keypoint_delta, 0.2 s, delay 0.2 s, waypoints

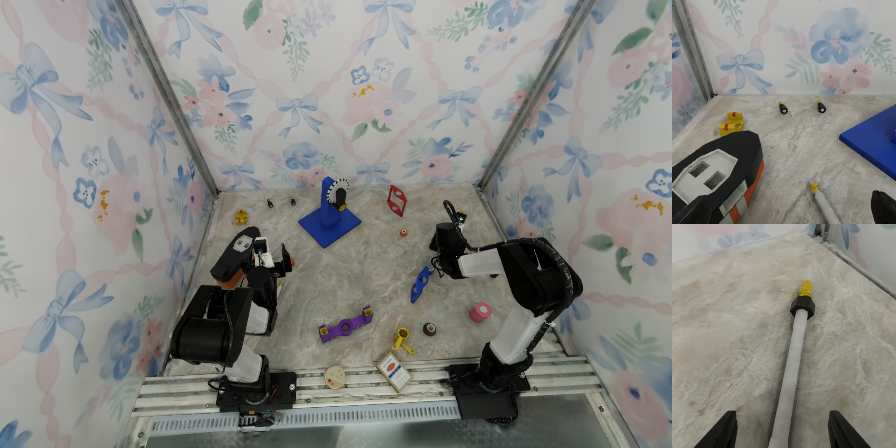R 402 795 575, 38 49 79, 90 0 -44, 54. L -208 728 474, -16 14 98, 99 2 16, 93. Camera 859, 1 78 62, 100 -1 0

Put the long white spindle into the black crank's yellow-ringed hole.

R483506517537496496531496468
